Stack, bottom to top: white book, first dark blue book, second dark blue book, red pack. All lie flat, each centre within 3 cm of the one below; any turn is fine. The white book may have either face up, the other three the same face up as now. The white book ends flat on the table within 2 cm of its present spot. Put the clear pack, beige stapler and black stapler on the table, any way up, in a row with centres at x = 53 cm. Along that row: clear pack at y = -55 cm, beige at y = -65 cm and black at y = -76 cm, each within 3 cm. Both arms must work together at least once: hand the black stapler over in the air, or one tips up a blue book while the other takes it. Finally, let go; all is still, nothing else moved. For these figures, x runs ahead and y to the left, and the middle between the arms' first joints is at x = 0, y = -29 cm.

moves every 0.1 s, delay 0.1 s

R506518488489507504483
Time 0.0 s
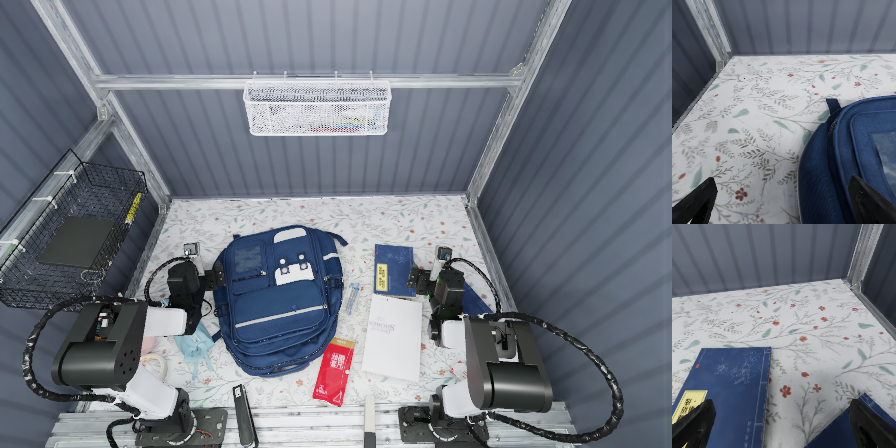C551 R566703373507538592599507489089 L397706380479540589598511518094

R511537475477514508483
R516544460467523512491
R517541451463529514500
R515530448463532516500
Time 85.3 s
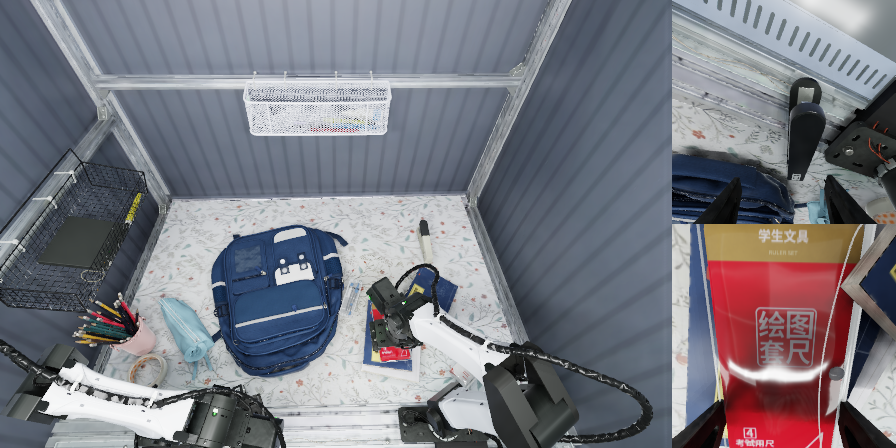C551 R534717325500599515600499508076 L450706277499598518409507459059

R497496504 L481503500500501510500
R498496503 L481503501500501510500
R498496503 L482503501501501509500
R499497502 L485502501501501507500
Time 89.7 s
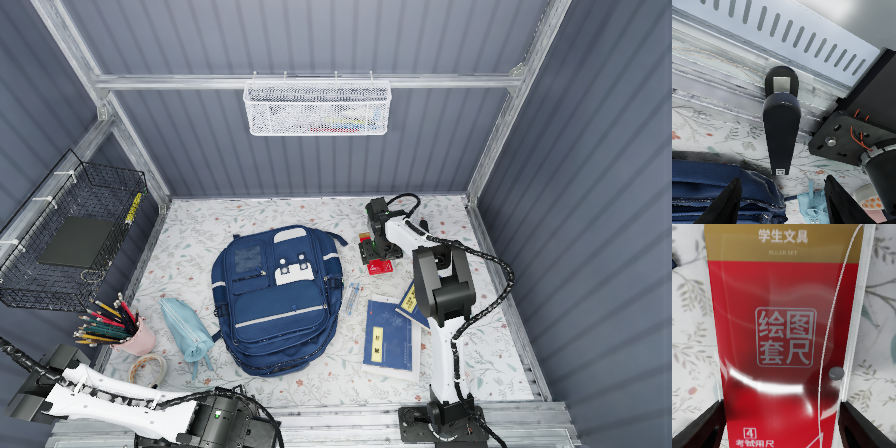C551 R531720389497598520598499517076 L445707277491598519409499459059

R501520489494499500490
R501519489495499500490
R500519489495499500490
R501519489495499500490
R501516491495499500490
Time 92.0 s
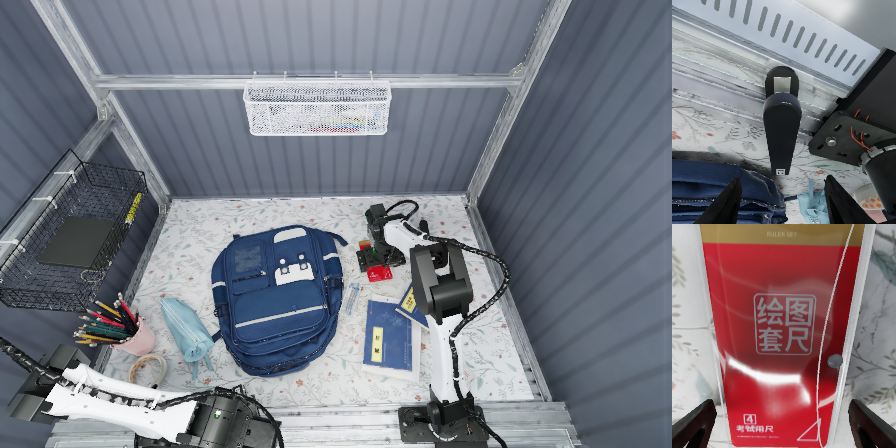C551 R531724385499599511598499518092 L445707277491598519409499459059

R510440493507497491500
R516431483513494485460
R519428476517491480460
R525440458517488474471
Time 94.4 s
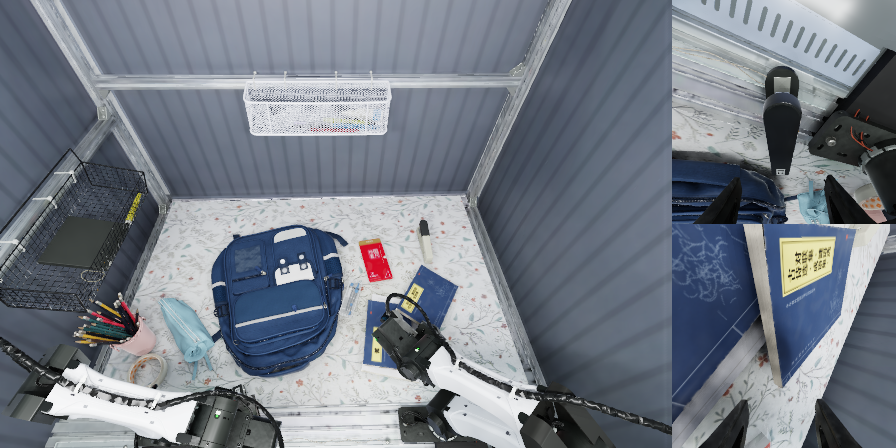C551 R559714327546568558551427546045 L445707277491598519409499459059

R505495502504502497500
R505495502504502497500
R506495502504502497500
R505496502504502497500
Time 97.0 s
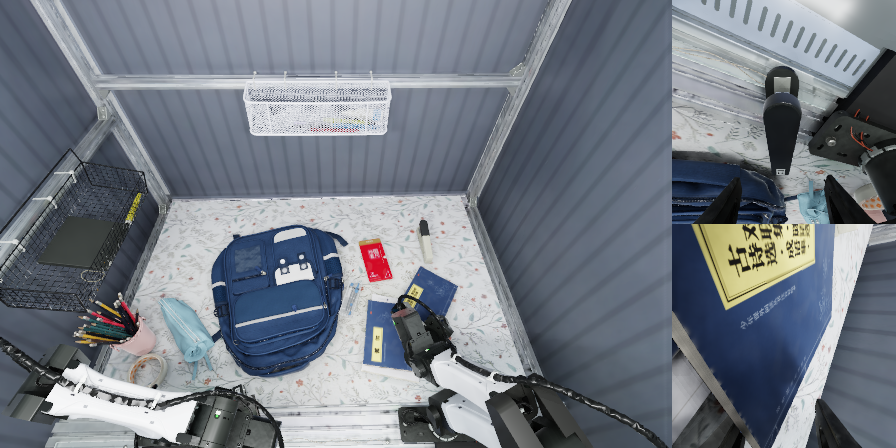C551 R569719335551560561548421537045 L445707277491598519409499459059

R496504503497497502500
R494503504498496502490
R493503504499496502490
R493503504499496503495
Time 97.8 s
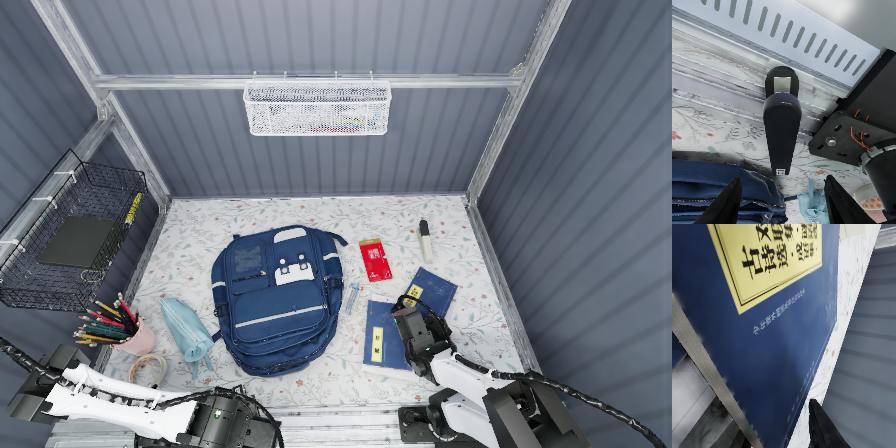C551 R568720336549562561548422540036 L445707277491598519409499459059

R514471507510504480494
R515459507512505473492
R512451507513505470495
R503457508511503480472
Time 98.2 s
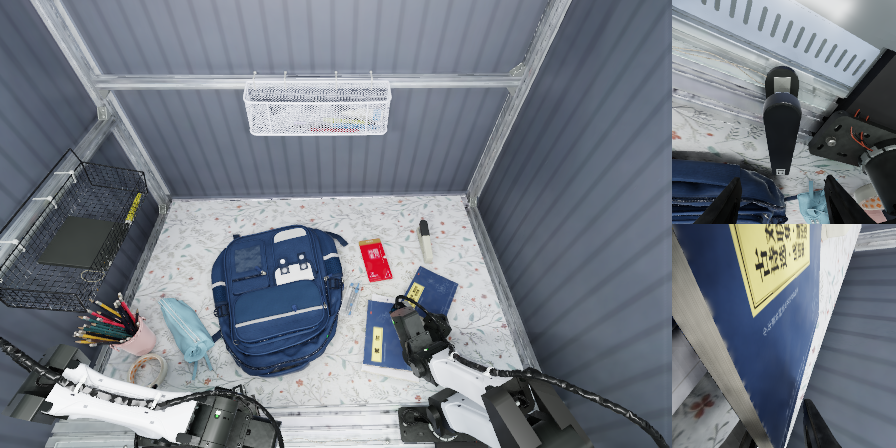C551 R570714337558549565533413536026 L445707277491598519409499459059

R495465510509501490474
R495474510508501497488
R496487504503500498490
R500488502503502499490
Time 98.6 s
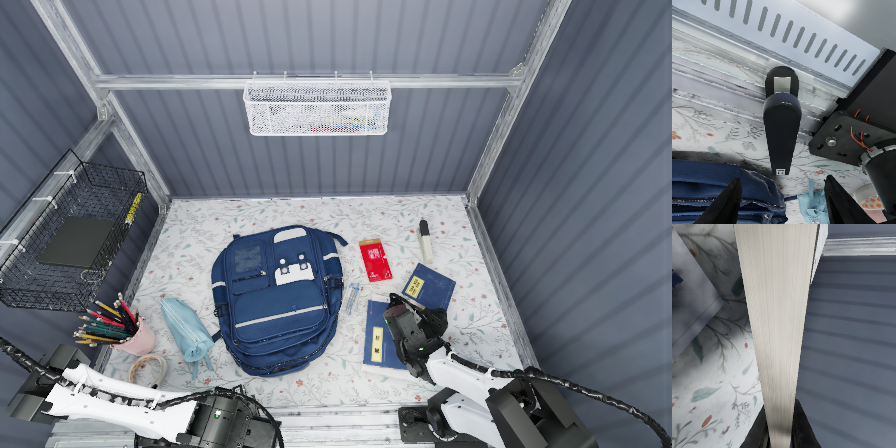C551 R569709339562541567525409533011 L445707277491598519409499459059

R499488503504502499490
R499487504505502500490
R499486505506502500490
R499487504506502500490
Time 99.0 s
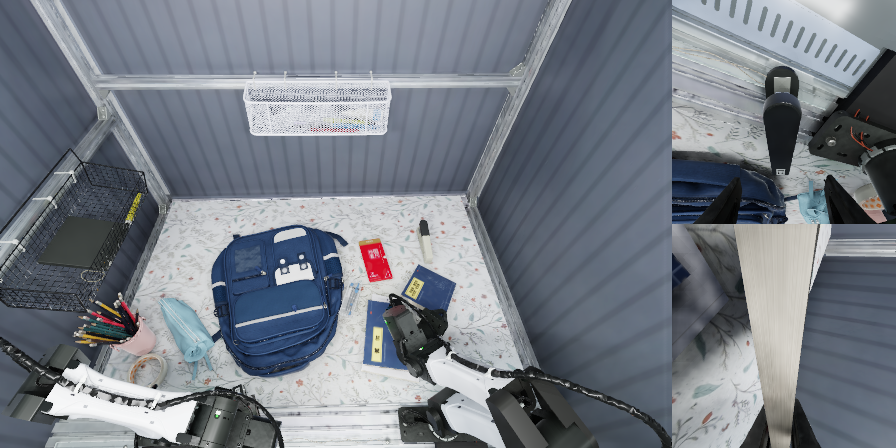C551 R569708339561541567525409534011 L445707277491598519409499459059

R500489503505502500490
R502492501504502500490
R503496500503502500490
R503498499
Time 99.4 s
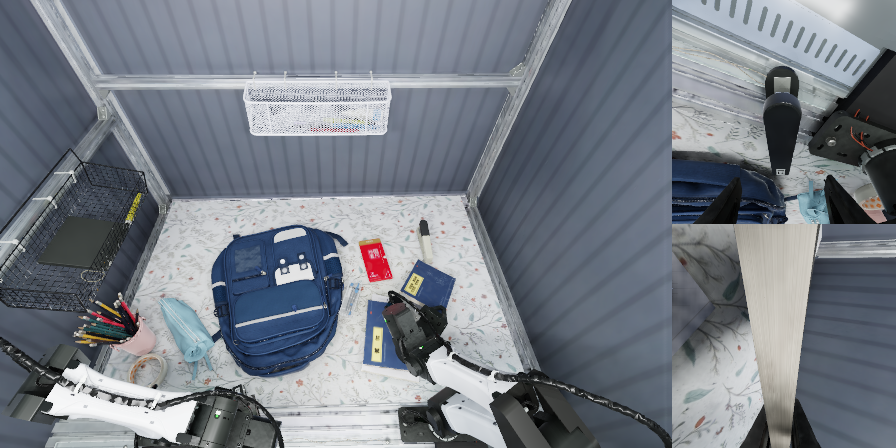C551 R568706340562539568525408530011 L445707277491598519409499459059

R502500499
hold
hold
hold
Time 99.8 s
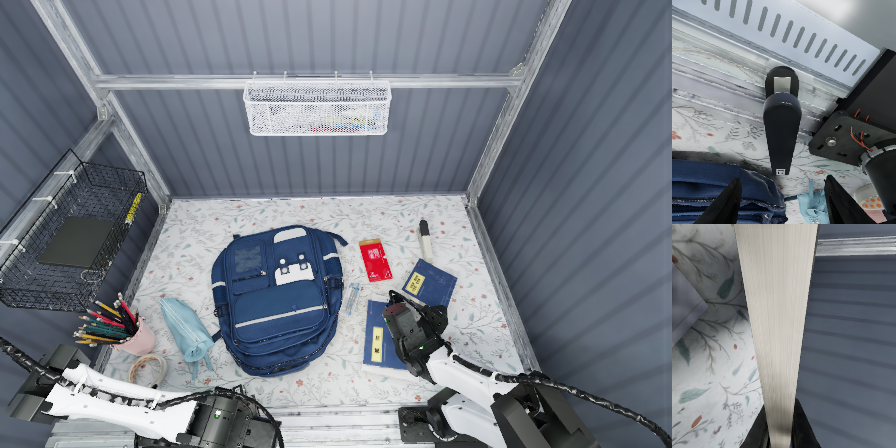C551 R568705340562538568525408529011 L445707277491598519409499459059

hold
R503500495497501498490
R506500489494502496490
R505494483493503495490
R503488480493503494490
R495482478496501495490
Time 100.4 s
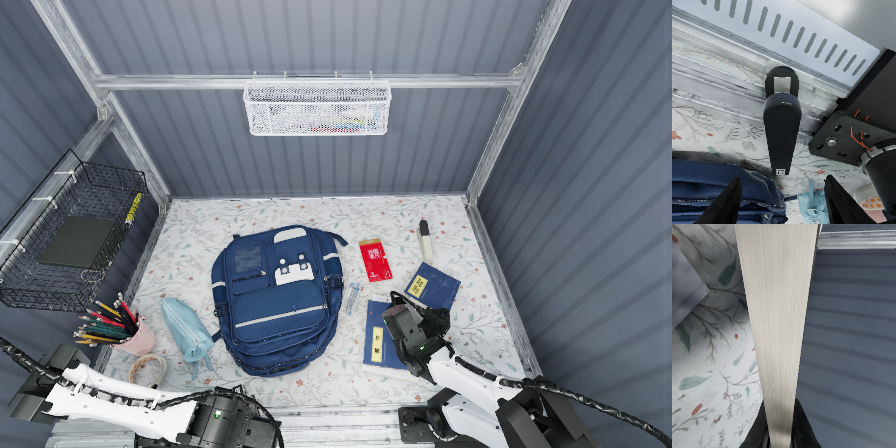C551 R569704337564539566524408531011 L445707277491598519409499459059

R492481474497501495490
R489484469497499495490
R488486467497499495490
R489488463497499494490
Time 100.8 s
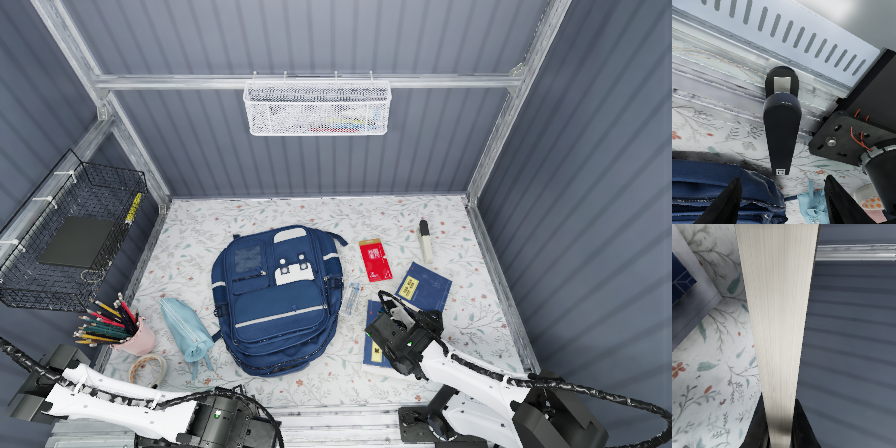C551 R558699331558540571524408532011 L445707277491598519409499459059

R491487461497500494490
R493488458497500494490
R495489456496500494490
R498492457494499492490
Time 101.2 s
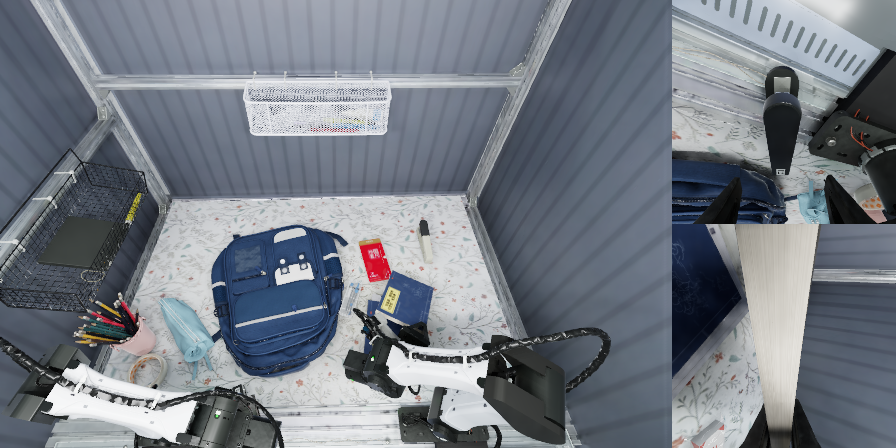C551 R548697323550540577523408533011 L445707277491598519409499459059

R501493461494498490490
R504493472495498489490
R506493482496497487490
R512491490497499486490
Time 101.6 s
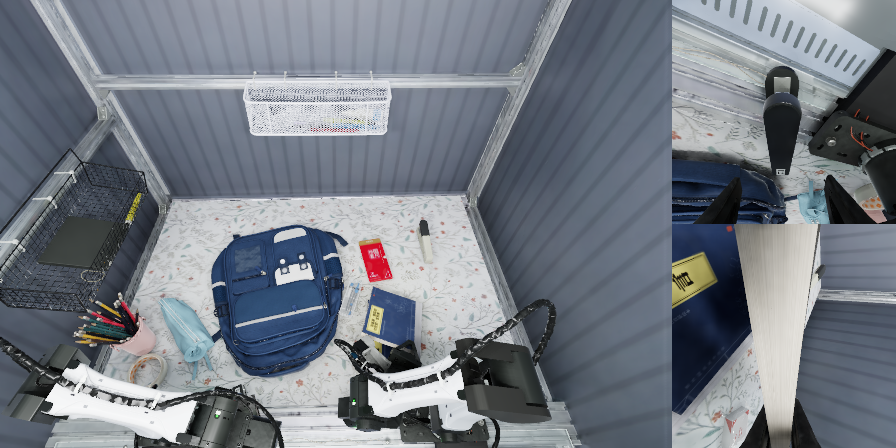C551 R541699314540543581523410537011 L445707277491598519409499459059

R516490494497501485490
R518490495497502484490
R518490496497503484490
R518490496497503484490
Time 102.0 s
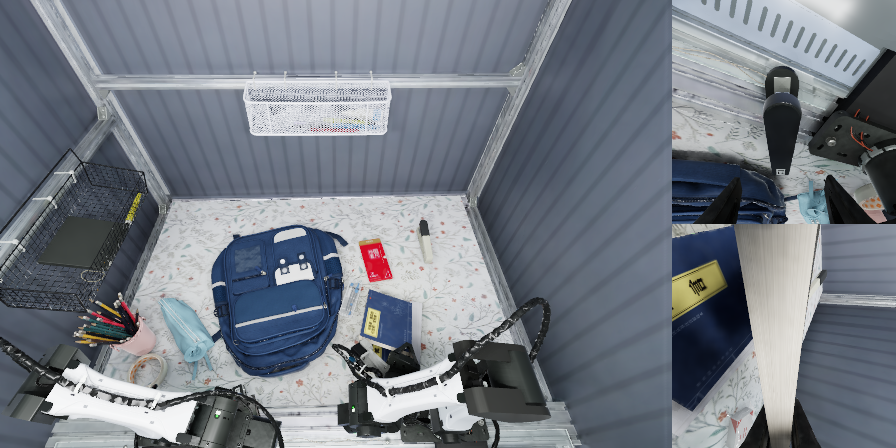C551 R540699313539544581523410538011 L445707277491598519409499459059

R518490496497503484490
R517489496498502485490
R515489497498501487490
R512490499499501489490
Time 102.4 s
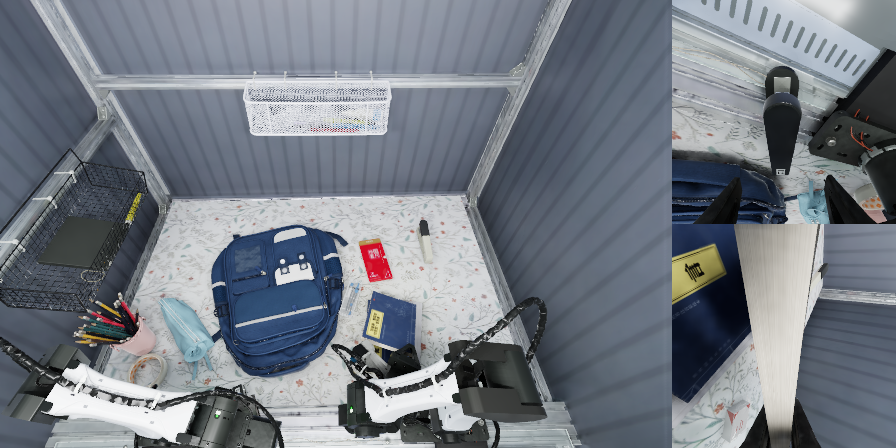C551 R542698312543543580518410539011 L445707277491598519409499459059

R510491500500500491490
R507493500500500493490
R505495500500500496490
R503497500
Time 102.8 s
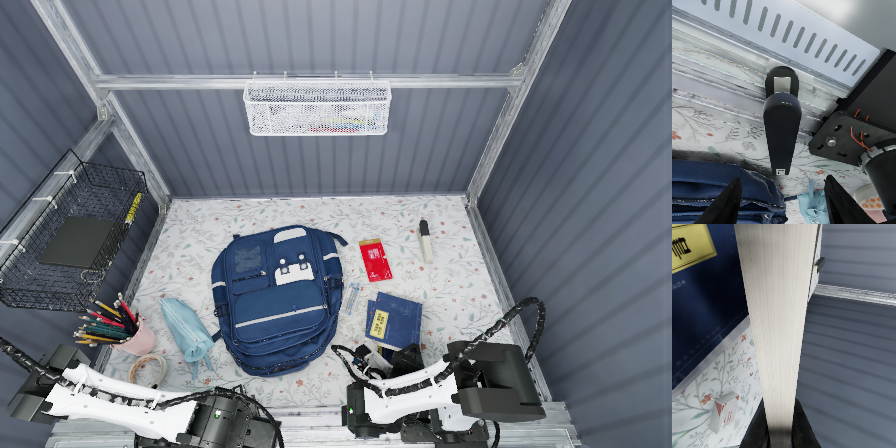C551 R545696312546540579512409539011 L445707277491598519409499459059

hold
hold
hold
hold
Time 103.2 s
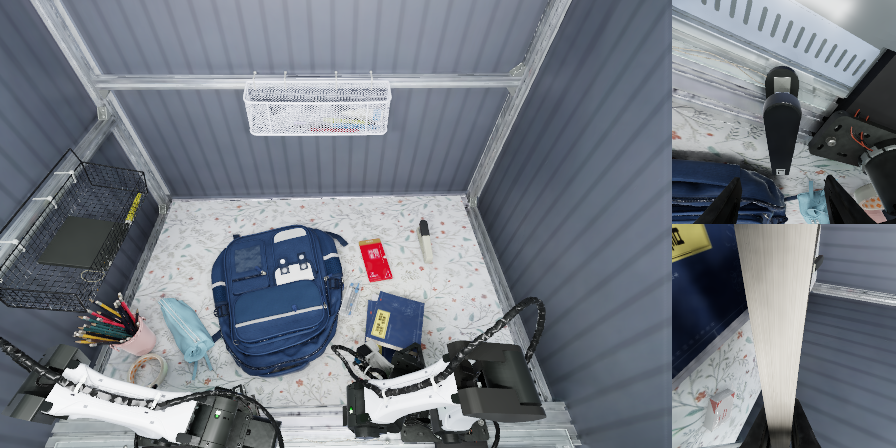C551 R545696312546540579511409539011 L445707277491598519409499459059

R496507500500500502490
R493514500499500504490
R491524498497500505490
R490532496495500505490
R491537492489500504514
R492539489485499504500
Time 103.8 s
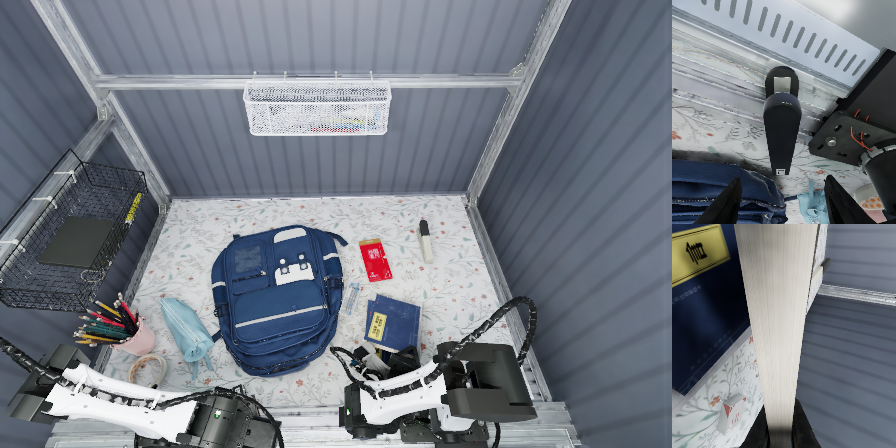C551 R543703311546545577514411543018 L445707277491598519409499459059

R491539487482498505500
R491540486480498505493
R491537488481498505495
R492534490482498506500
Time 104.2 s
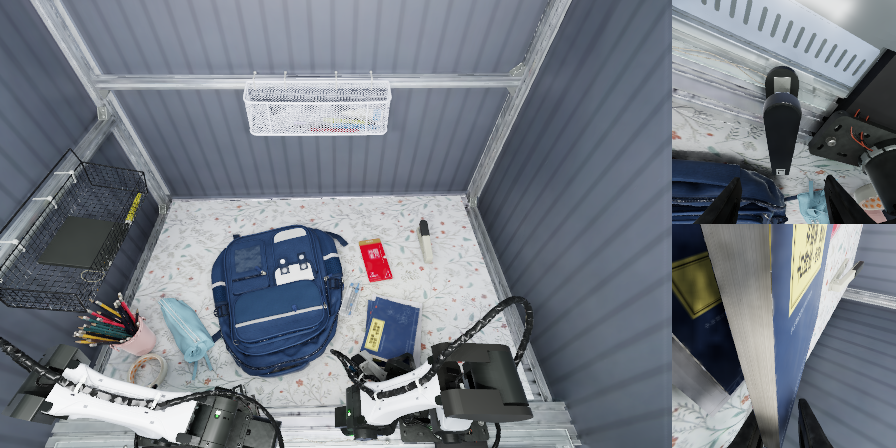C551 R541710309543554572515417554019 L445707277491598519409499459059

R494530492484498505500
R497527492485499504500
R498522493488500502511
R499518493490500502511
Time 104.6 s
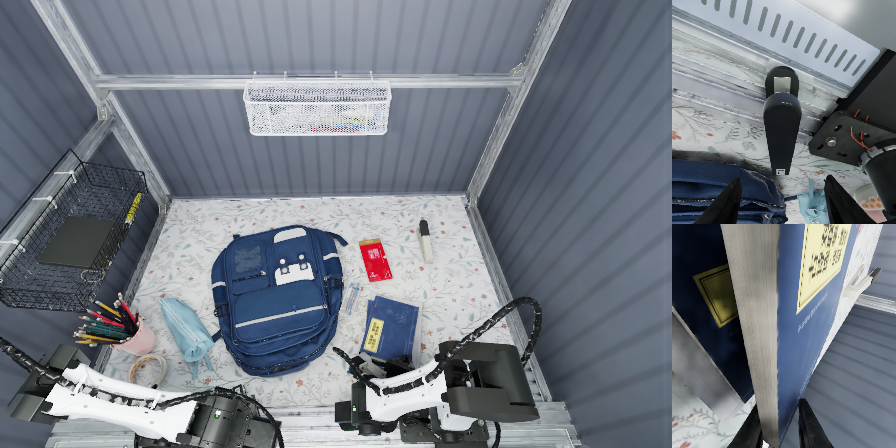C551 R541714308542561567517422561028 L445707277491598519409499459059

R499513495493500502507
R500509498495500501500
R499508499496500502500
R498507499497500502500
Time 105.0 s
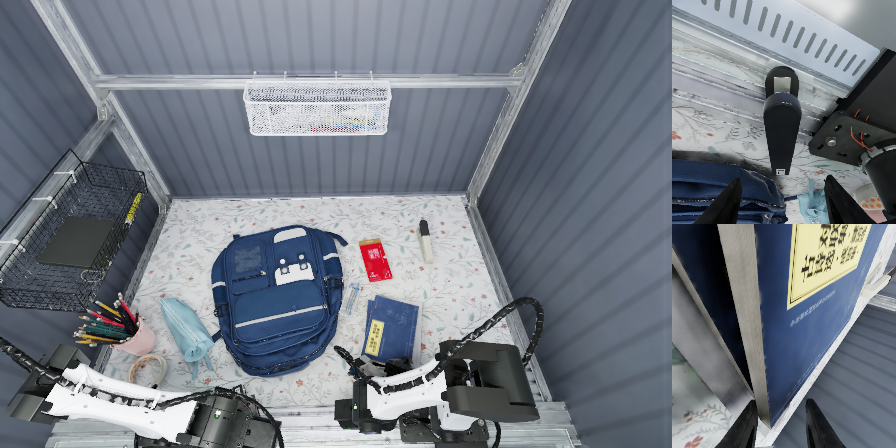C551 R542715308543563565517424563032 L445707277491598519409499459059

R498507499497499502500
R498507499497499502500
R498507499498499502500
R497506499498499502500
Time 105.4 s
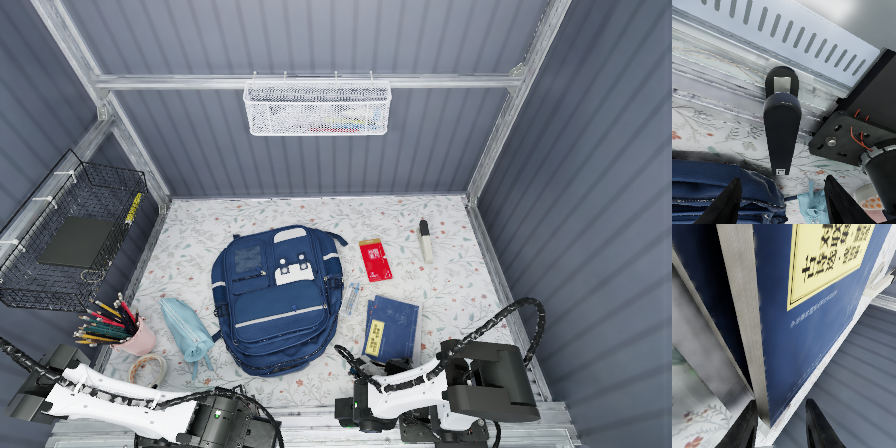C551 R542716308542564564517425564032 L445707277491598519409499459059

R498504499
R498502499
hold
hold
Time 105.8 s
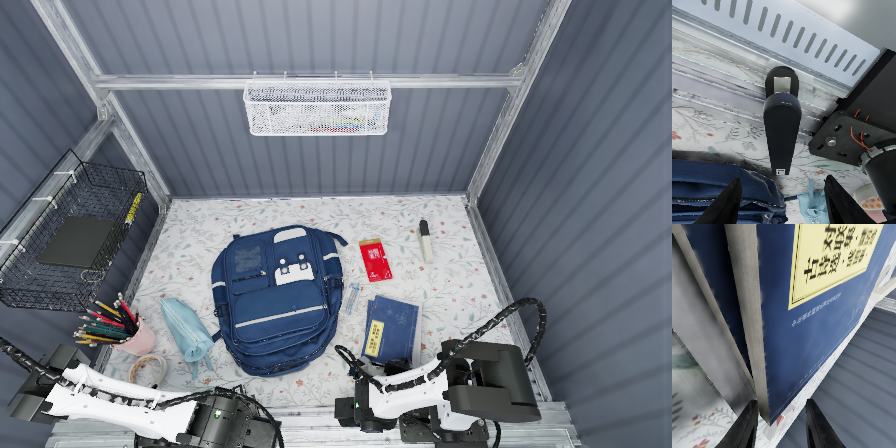C551 R541717307541565563517426565032 L445707277491598519409499459059

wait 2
R501499497500502500500
R502499494500503500500
R501498491500503499500
R499496488501503498500
R498492489501502497500
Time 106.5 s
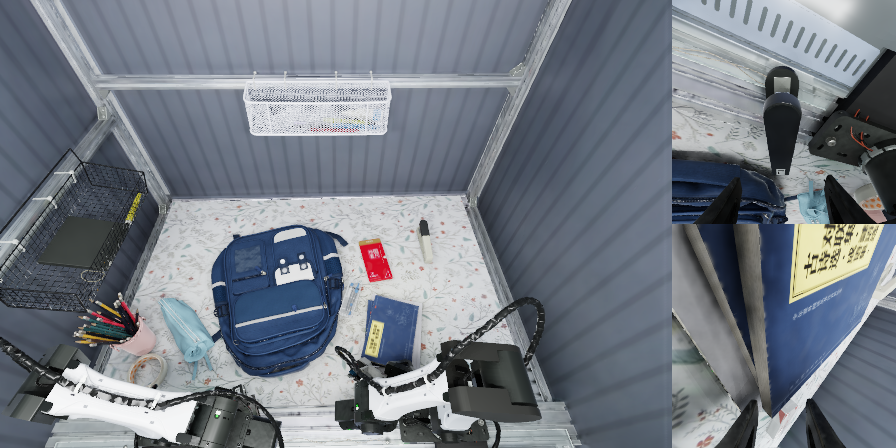C551 R541717305542565563517426565032 L445707277491598519409499459059

R499488491501502496500
R502480495500501495500
R504474499500499494500
R497470507498500498500
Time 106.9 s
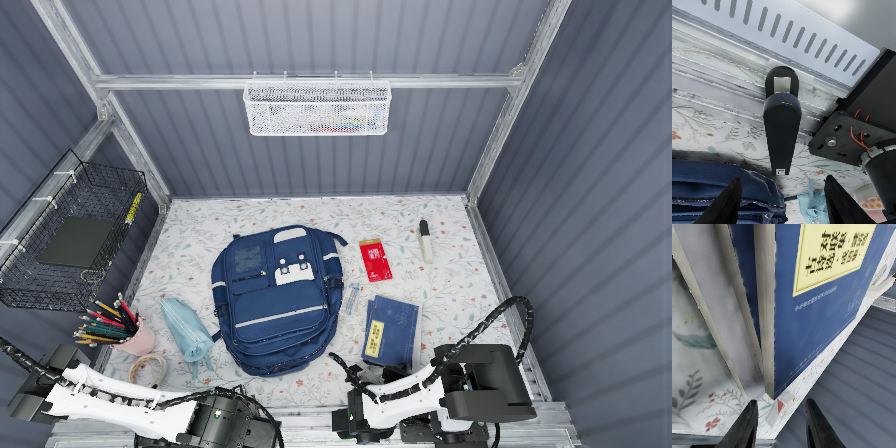C551 R540712304542565564515426565032 L445707277491598519409499459059

R489467514495501502500
R474471530493507511500
R463475543492510517500
R457482557491514522540
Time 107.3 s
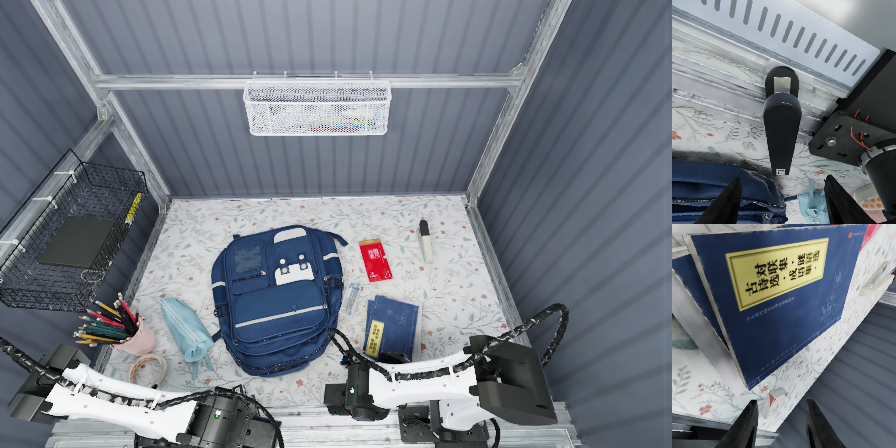C551 R535704311541573554532433567032 L445707277491598519409499459059

R452488565491515526540
R455497571490516528540
R458503574490517528522
R464509576490517528512
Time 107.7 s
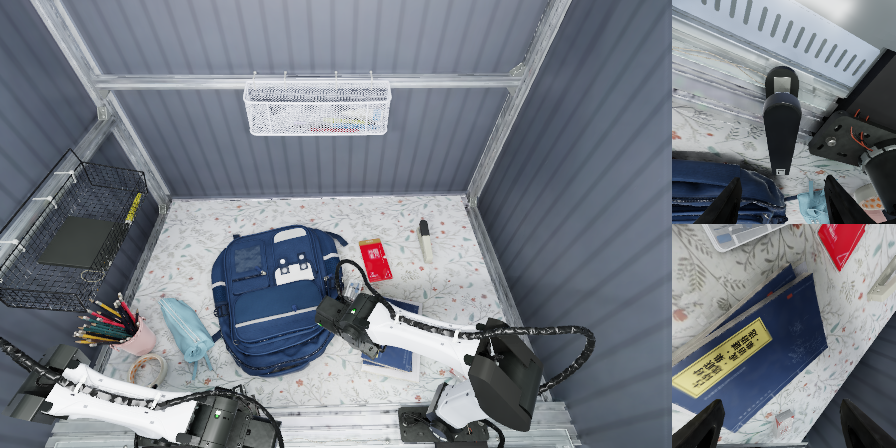C551 R526701336533588535566452558091 L445707277491598519409499459059

R468510578491518529500
R475514578492518528500
R480516579493518528500
R487520579494518527500
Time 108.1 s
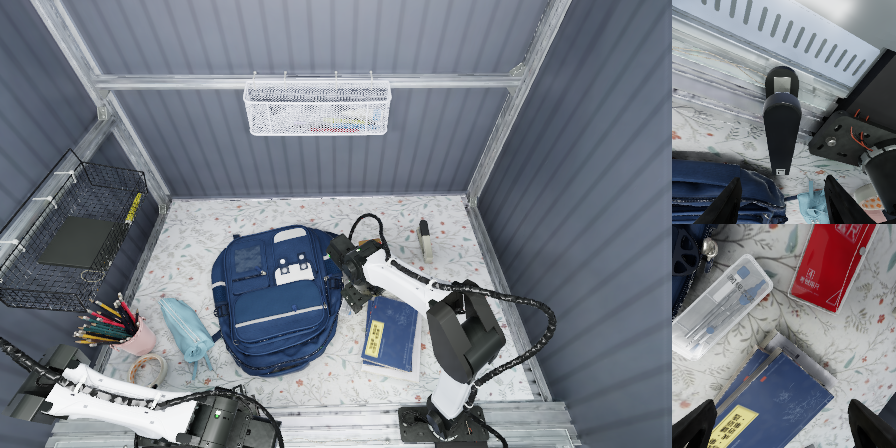C551 R524705358521596521585472544092 L445707277491598519409499459059

R492522579495518526500
R499524576497517524500
R503524572498516522500
R503516558501512516500
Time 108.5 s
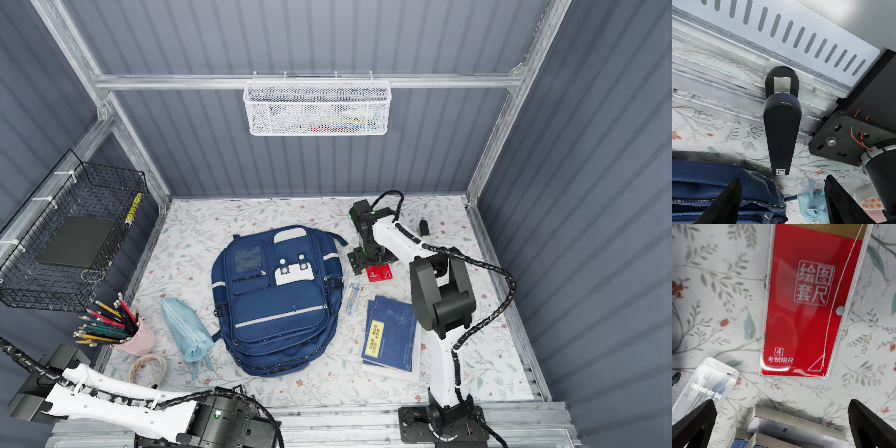C551 R528713382505599512596492525092 L445707277491598519409499459059

R502508547504508510500
R497501527504504506500
R491498516504501505500
R490499509502501505500
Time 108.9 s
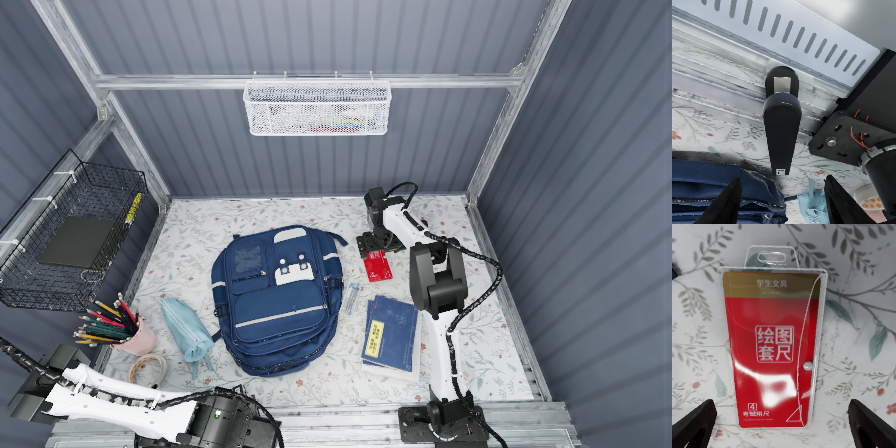C551 R531715392501599514598496518092 L445707277491598519409499459059

R491500508502501504500
R491500509502501504500
R491500510503501504500
R492501509503501504500
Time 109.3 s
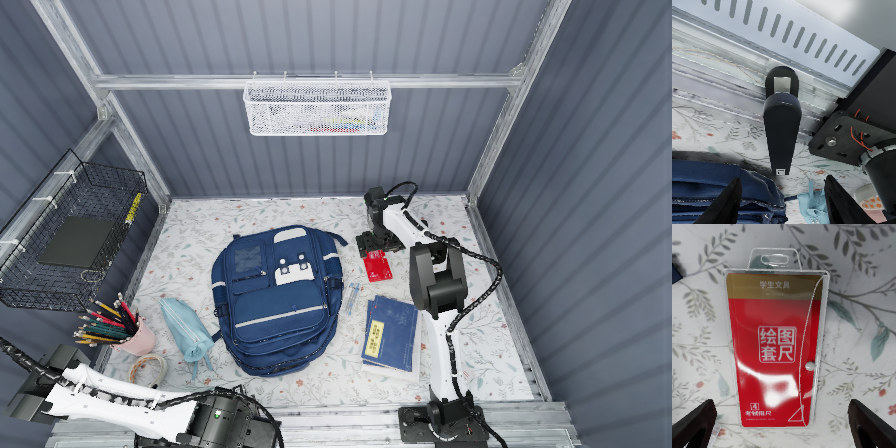C551 R531715393500599514598498518092 L445707277491598519409499459059

R494502506502500503500
R496501505
R497501504
R498499503
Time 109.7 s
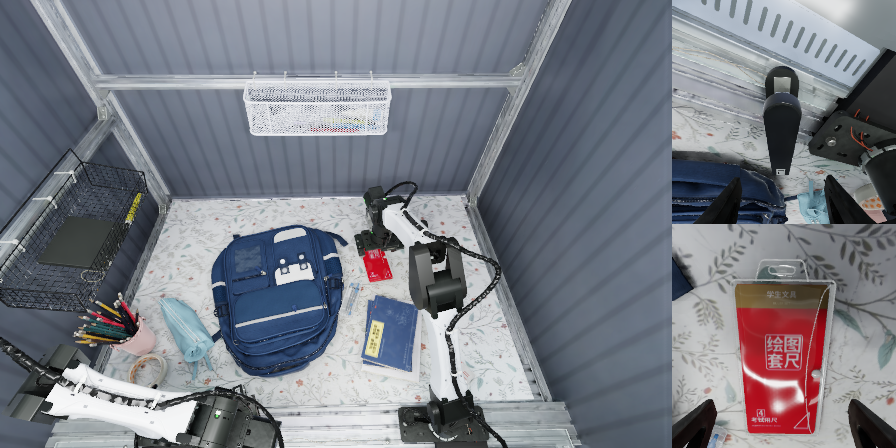C551 R529716394497599515598500517092 L445707277491598519409499459059

R499499502
hold
hold
hold
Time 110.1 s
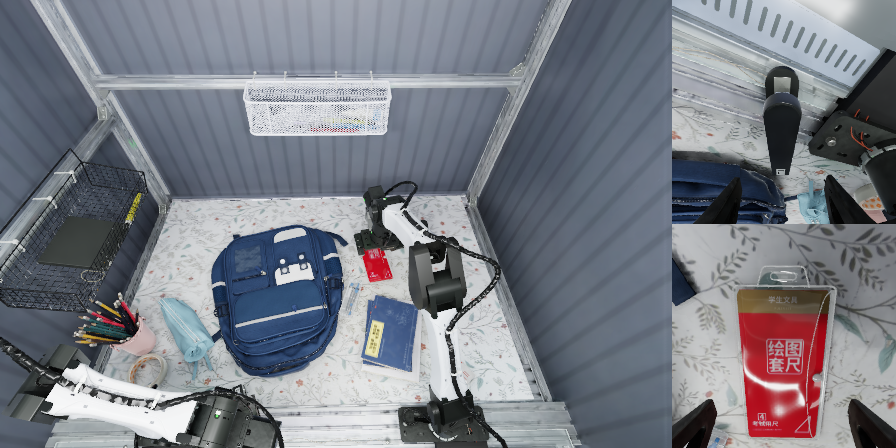C551 R529716394497599516598500517092 L445707277491598519409499459059

hold
R499502502501500500500
R499505505502500500500
R498512506
R499519505
R500522500498501499500
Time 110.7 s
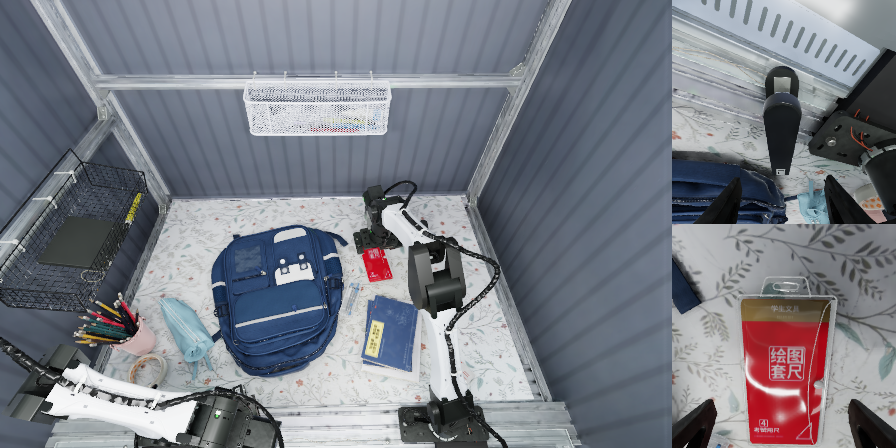C551 R528717397496598519598500518092 L445707277491598519409499459059

R502521494497501498500
R502516492496501498500
R503511493497500499500
R502509497499500499500
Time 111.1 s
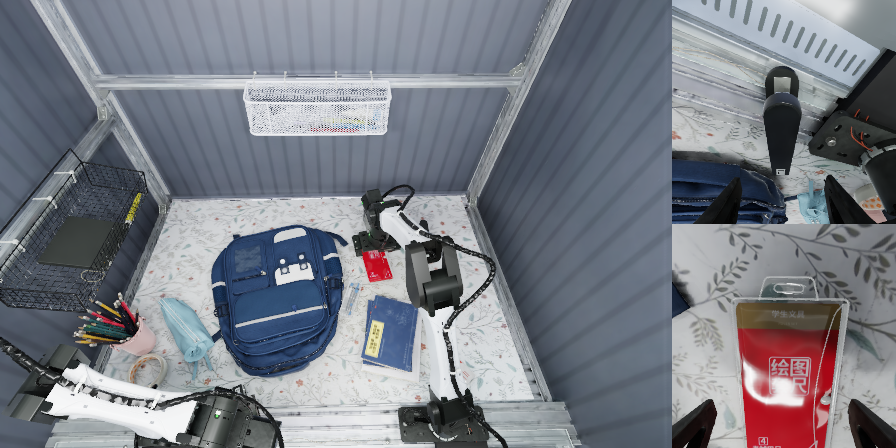C551 R528720396497598517598500517092 L445707277491598519409499459059

R503510499
R502514499
R503518498499501499500
R503521496
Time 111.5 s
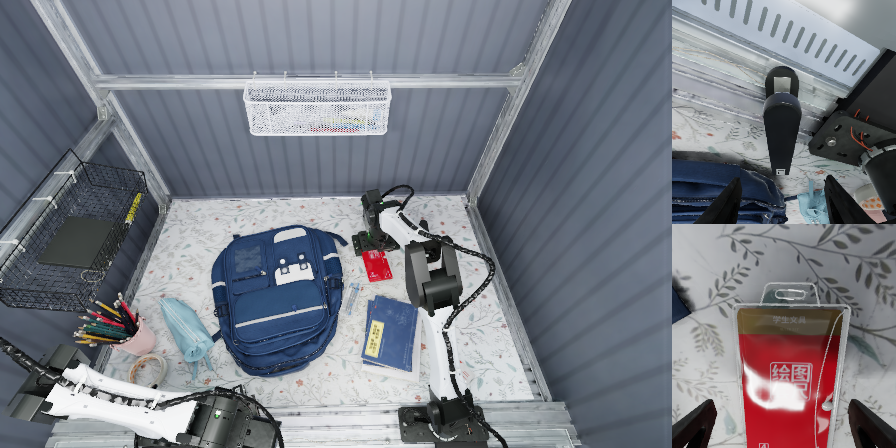C551 R527722397496598519598501517092 L445707277491598519409499459059

R504522494
R504520493497500499500
R504517492497500498500
R504513493497500498500
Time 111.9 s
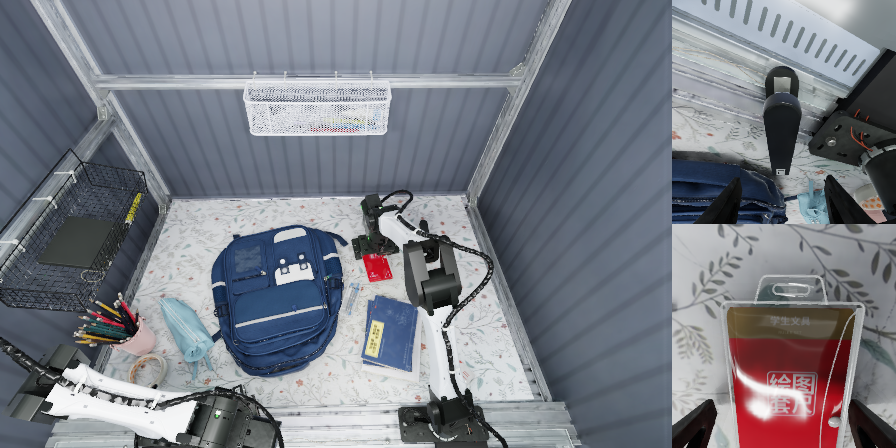C551 R528726397496598518598501517092 L445707277491598519409499459059

R504510493497500499500
R504508494
R504508494
R504508494
R504508494
R504508494
R504508494
R504508494
R503508494
R502508494
R503508494
R503508494
R503507494
R502508494
R502508494
R502508494498500499460
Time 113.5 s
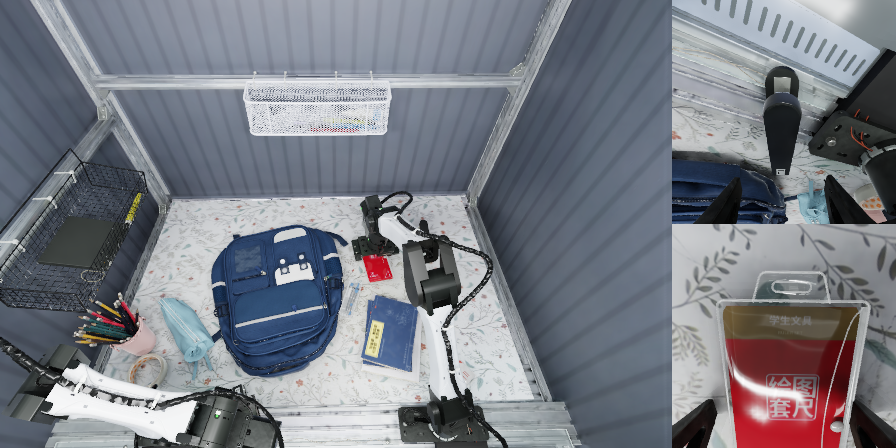C551 R528726396497598518598500517092 L445707277491598519409499459059

R503508494498500499460
R503508493497500499460
R503508493497500499460
R503508493497500499460
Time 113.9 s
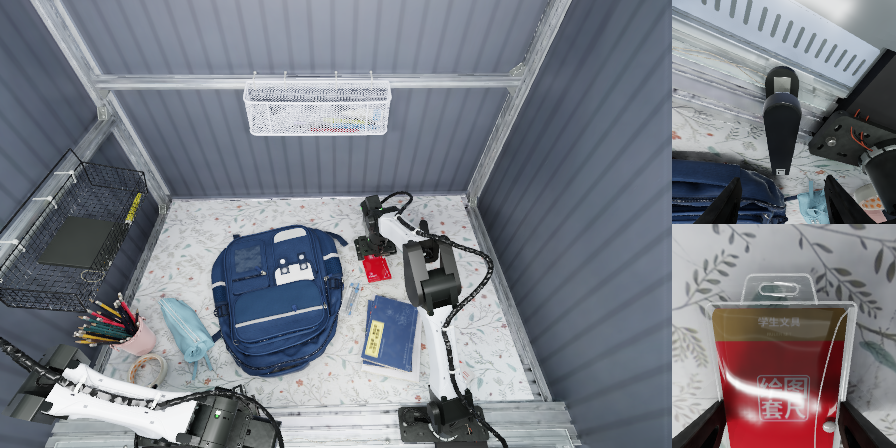C551 R528726397497598519598500517076 L445707277491598519409499459059

R503508493497500499490
R503508493497500499490
R503508493497500499490
R503508493497500499490
R503508493497500499490
R503508493497500499490
R503508493497500499490
R503508493497500499490
R503508493497500499490
R503508493497500499490
R503508493497500499490
R503508493497500499490
R503508493497500499490
R504505488494500498490
R505502483491500497490
R505490483489500497490
R505479483488500497490
R502463490492501498490
R500448498498501499490
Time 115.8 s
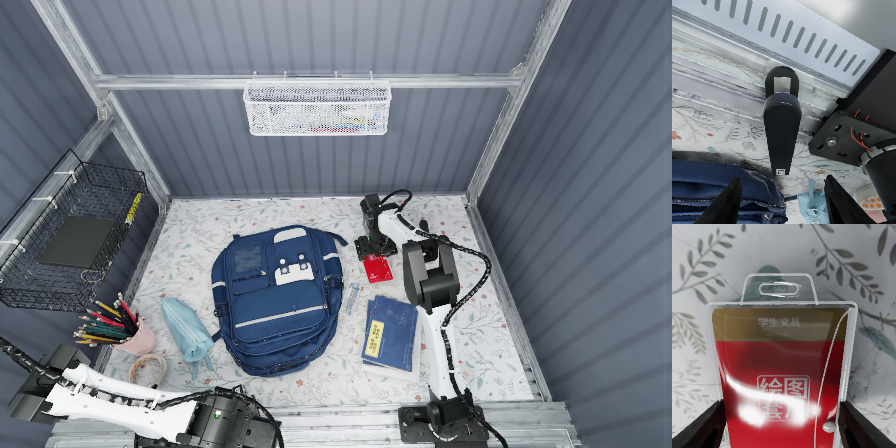C551 R528723394499599511598499517076 L445707277491598519409499459059

R498438497505502501490
R498434493509503502490
R500439472510505503490
R501439458511506503490
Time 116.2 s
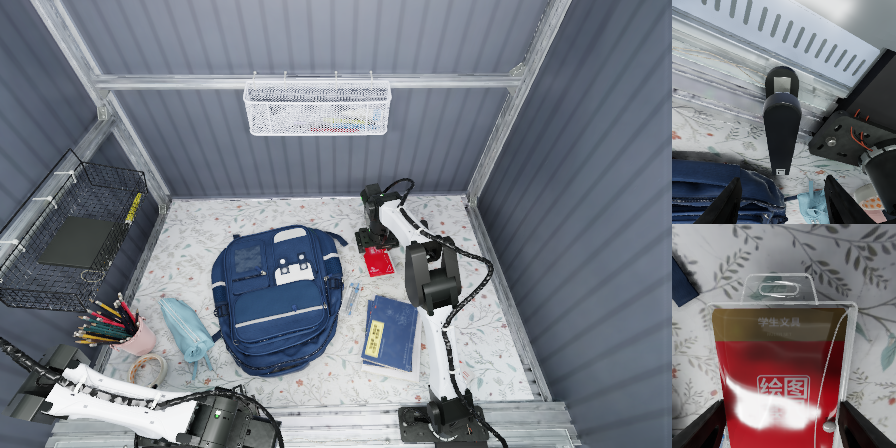C551 R528712392498599513599500516076 L445707277491598519409499459059

R504449445510507503490
R504460444510507502490
R507474441508508501490
R508483439506508501490
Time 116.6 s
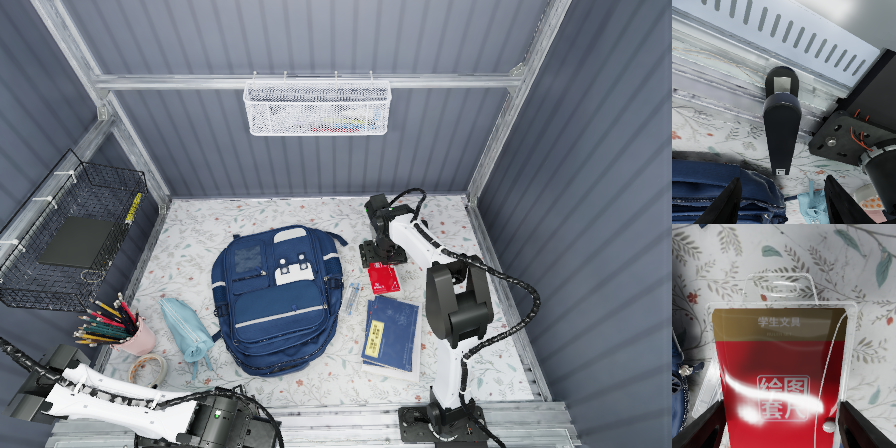C551 R530704366498599514599501510076 L445707277491598519409499459059

R510486439506508501490
R510487439506509501490
R507490446507507501490
R505495452507506501490
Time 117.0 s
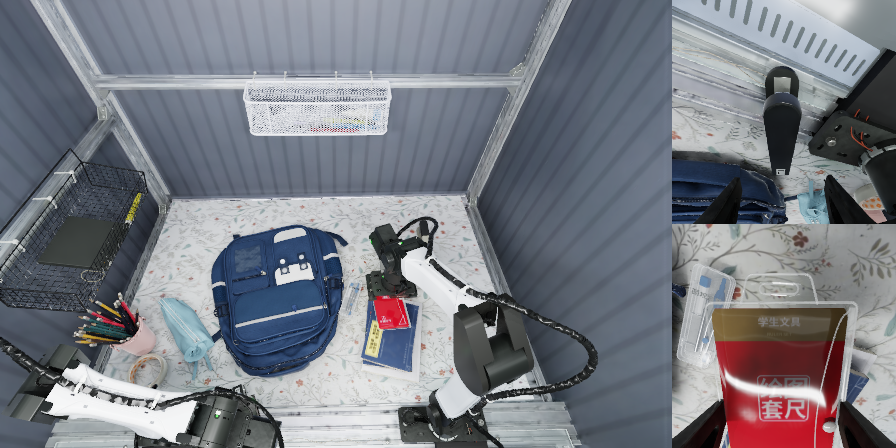C551 R533704345498599513600501506076 L445707277491598519409499459059

R502503467508504501490
R500509479508503501490
R498512494507502501490
R498513503507501501490
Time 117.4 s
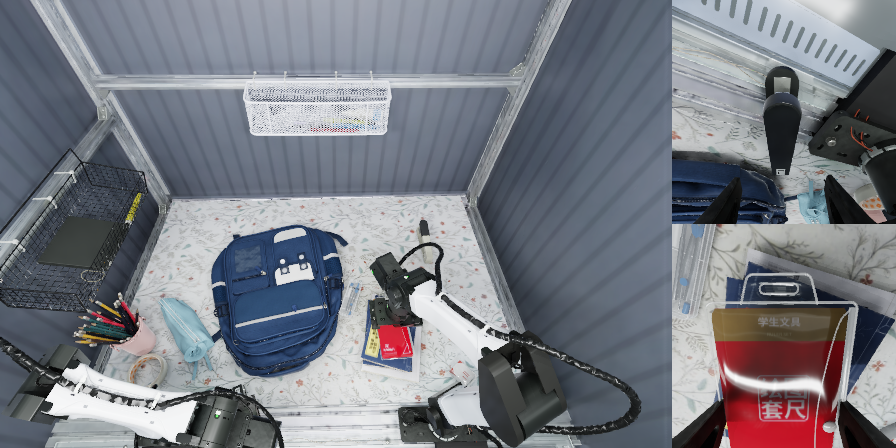C551 R534711332498599513600501505076 L445707277491598519409499459059

R499511507507501501490
R500510506505501500490
R501506504504501499490
R502503502502501498490
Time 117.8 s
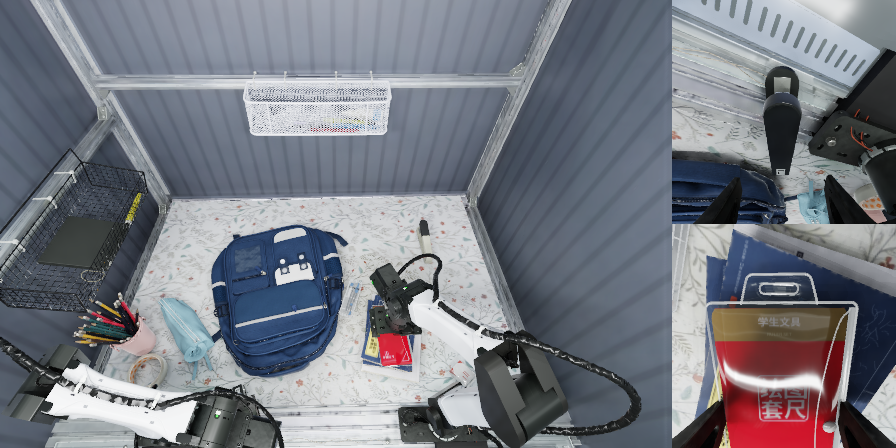C551 R534716331498599514600501505076 L445707277491598519409499459059

R501499503503501499490
R501497504503501499490
R501497504503501499490
R501496503
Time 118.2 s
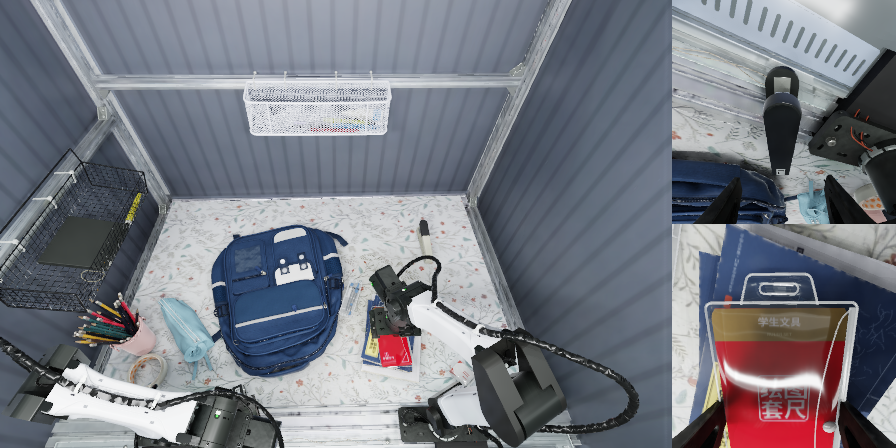C551 R534716331498599514600501505076 L445707277491598519409499459059

R501496503
R501496503
R501496503
R501496503
R501497502
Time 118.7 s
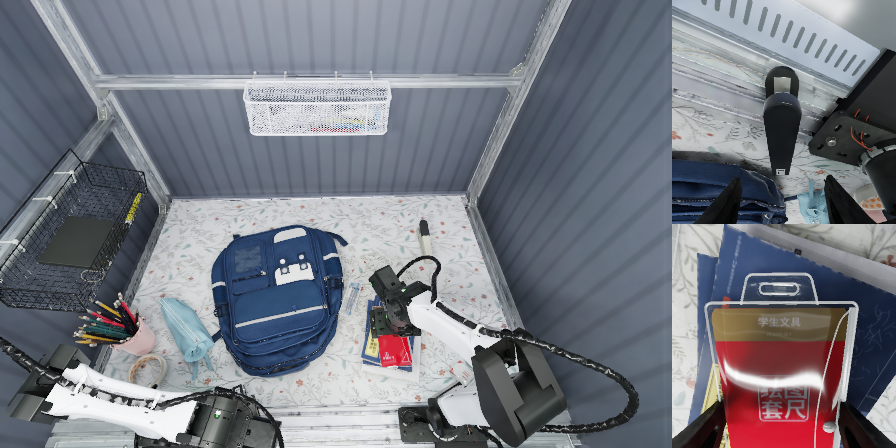C551 R534716331500599515600500504076 L445707277491598519409499459059

R500497502
R499497502
R499497501
R499498501
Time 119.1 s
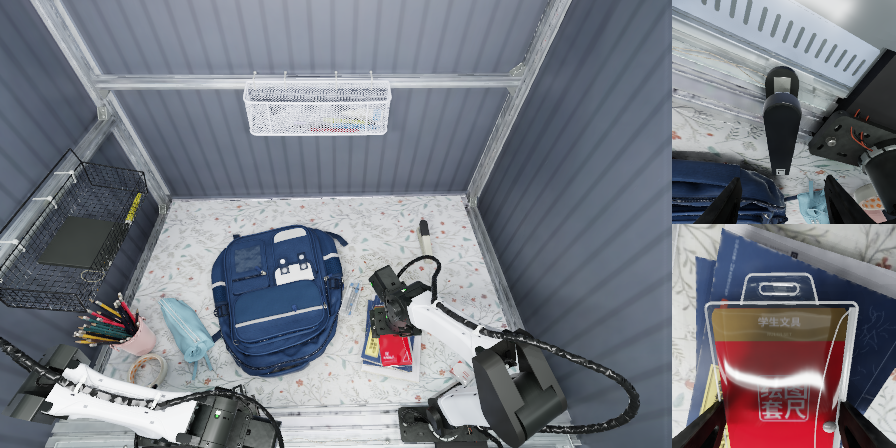C551 R534716332500599516600499504076 L445707277491598519409499459059

R500498501
hold
hold
hold
R500500500500500500518
